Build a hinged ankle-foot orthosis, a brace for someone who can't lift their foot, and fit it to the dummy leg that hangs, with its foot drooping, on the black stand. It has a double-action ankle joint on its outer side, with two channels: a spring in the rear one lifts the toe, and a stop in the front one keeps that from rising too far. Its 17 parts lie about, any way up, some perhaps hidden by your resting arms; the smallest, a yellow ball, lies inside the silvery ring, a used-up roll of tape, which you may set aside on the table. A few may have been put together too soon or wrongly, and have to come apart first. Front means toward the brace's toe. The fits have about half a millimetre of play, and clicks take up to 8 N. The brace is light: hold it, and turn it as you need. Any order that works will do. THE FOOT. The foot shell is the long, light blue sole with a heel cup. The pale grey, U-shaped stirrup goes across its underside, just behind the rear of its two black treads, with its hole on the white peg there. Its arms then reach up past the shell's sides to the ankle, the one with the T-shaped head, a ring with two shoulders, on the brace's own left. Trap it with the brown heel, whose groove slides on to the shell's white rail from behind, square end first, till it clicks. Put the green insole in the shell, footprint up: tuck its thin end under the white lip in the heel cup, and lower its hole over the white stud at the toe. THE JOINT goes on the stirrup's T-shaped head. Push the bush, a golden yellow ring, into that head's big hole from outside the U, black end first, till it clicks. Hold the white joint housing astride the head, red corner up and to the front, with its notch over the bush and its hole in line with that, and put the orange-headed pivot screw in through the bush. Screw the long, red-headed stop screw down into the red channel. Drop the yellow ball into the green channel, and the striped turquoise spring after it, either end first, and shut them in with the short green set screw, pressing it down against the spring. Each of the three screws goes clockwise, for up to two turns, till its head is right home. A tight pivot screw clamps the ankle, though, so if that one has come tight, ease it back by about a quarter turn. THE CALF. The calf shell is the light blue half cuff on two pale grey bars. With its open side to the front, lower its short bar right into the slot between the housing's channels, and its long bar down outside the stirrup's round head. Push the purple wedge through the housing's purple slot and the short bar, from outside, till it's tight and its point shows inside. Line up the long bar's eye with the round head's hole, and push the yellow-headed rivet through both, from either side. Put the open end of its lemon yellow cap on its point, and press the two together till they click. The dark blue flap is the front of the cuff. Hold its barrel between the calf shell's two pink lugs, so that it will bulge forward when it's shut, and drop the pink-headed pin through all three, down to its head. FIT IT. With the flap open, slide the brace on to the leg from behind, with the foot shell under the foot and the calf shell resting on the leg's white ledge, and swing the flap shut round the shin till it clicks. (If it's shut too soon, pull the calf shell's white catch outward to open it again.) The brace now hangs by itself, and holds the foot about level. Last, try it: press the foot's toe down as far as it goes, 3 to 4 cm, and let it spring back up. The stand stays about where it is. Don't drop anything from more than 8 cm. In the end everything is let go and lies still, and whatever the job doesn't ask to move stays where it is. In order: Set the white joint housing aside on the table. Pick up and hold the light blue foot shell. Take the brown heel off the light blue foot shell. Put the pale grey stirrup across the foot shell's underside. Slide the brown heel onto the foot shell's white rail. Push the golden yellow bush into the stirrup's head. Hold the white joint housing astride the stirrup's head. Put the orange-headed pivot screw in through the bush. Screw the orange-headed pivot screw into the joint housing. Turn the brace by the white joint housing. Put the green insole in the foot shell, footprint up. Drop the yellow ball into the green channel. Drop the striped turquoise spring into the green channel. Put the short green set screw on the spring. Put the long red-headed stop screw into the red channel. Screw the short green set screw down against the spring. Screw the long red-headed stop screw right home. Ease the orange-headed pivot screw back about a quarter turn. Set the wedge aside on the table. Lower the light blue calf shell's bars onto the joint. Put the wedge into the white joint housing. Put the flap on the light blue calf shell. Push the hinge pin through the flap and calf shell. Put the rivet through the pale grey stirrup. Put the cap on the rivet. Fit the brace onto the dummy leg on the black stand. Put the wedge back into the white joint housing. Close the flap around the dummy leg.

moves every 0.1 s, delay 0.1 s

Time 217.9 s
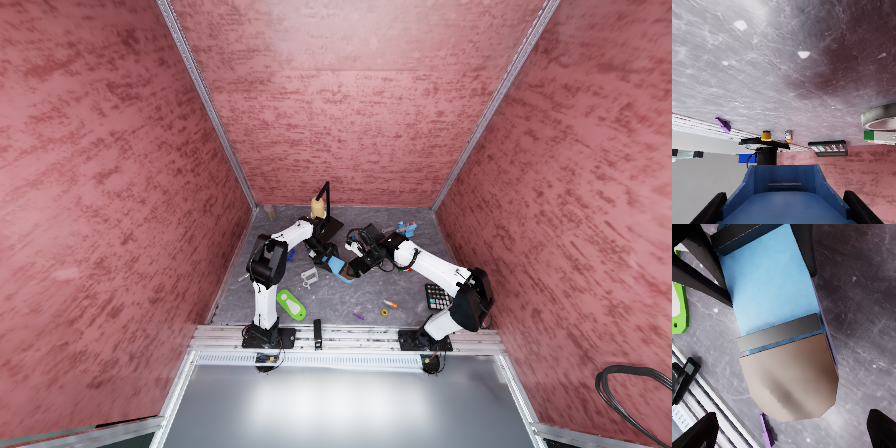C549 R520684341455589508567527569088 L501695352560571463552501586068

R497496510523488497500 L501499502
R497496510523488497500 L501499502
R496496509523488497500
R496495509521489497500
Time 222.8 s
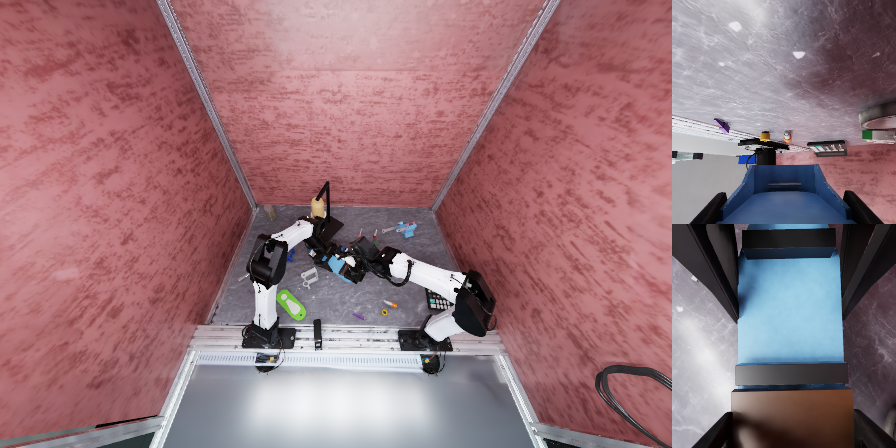C549 R514690345456586527552500586067 L501695352560571464552500585068

hold
hold
hold
hold
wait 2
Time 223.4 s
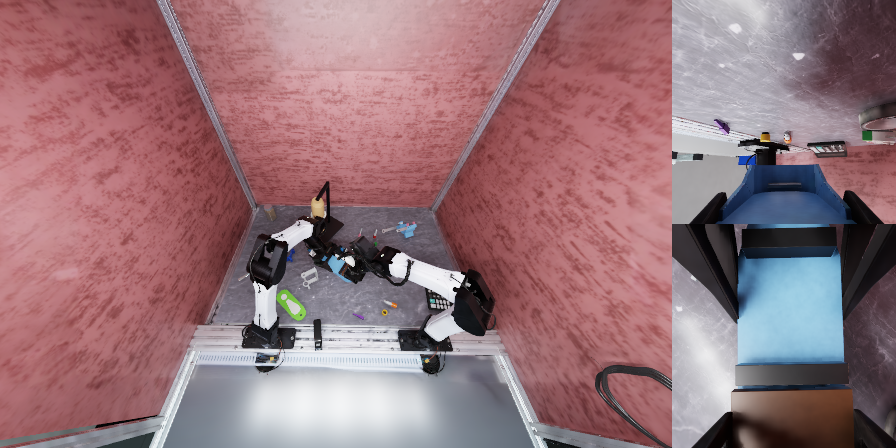C549 R514691345457586526552500586067 L501695353560571464552500585068

hold
hold
R503499499
R506499498
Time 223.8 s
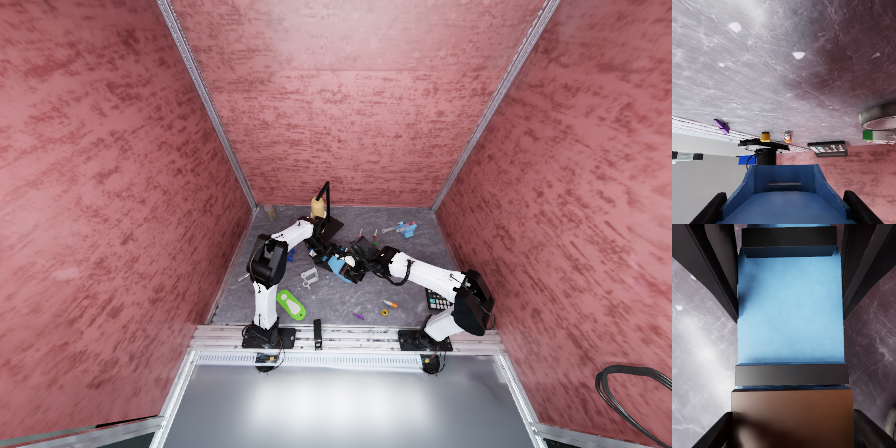C549 R514691345457586526552500586067 L501695352560571464552500585068

R507499498
R509499496
R512499494
R512499494
R514500493
R515502492 L497501501
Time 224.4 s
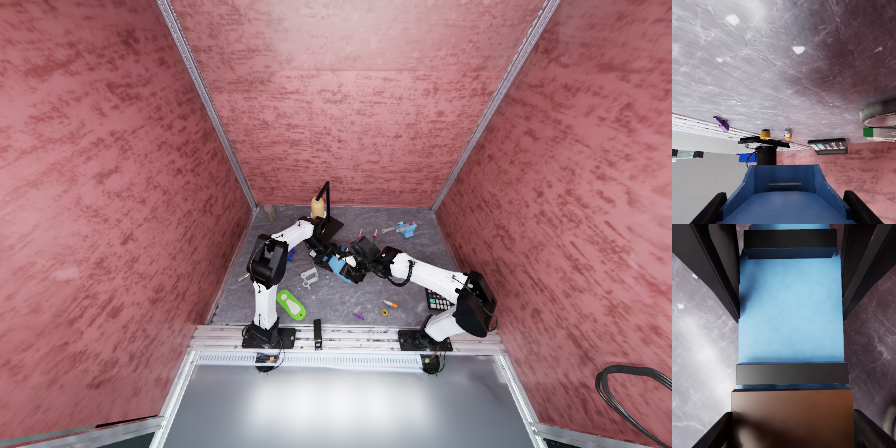C549 R515690345457586526551500586067 L502694352561570463552500585068

R515503492 L497502501
R515503492 L497502501
R514502493 L497501501
R510500495
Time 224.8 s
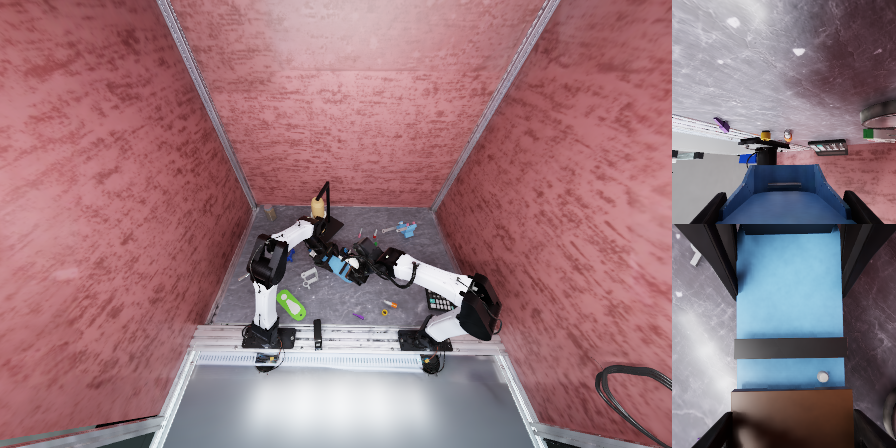C549 R518690342458587525552500585067 L502695352560571463552500585068

R509499495
R509499495
R508499496502500502490
R506498498502500503490
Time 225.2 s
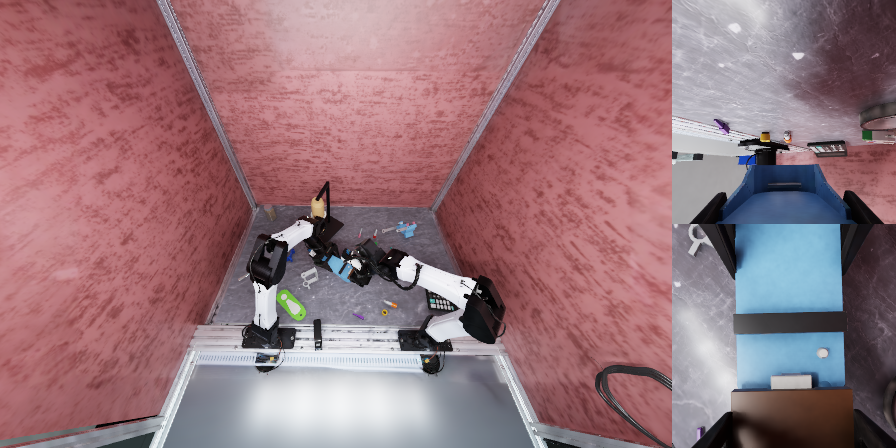C549 R521691341459588525552500585067 L501695353560571464552500585068

R503498499502499503490
R501498500502499503490
R500498500502499503490
R500498500502499503490
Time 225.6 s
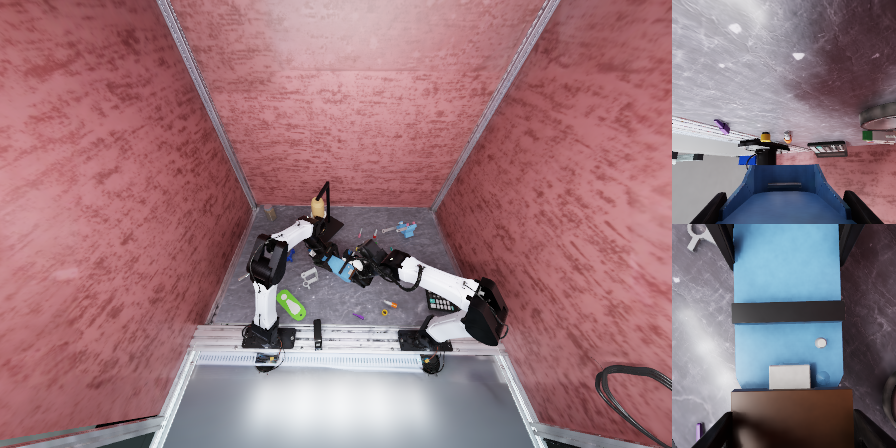C549 R522691341459588525552500585067 L501695352560571464552500585068

hold
R498498501
R497498502
R497498502
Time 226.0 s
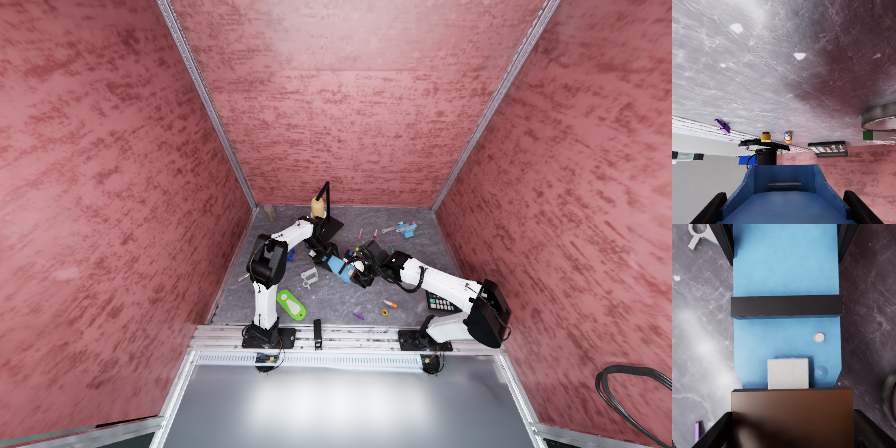C549 R522691340458587526552500586067 L501695352560571463552500585068

R498498501
R498498501
hold
hold
